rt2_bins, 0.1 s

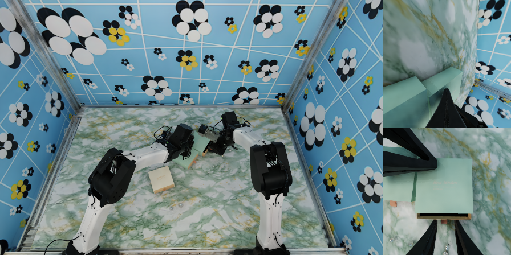R 459 -151 32, 24 44 -87, 87 -49 -1, 31. L 485 -51 47, 65 -33 -68, 59 -34 73, 0. Camera -86 -48 905, 61 -1 -80, 0 -100 1

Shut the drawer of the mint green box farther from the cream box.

0 129 130 128 128 128 128 168 128 128 128 128 128 128 255
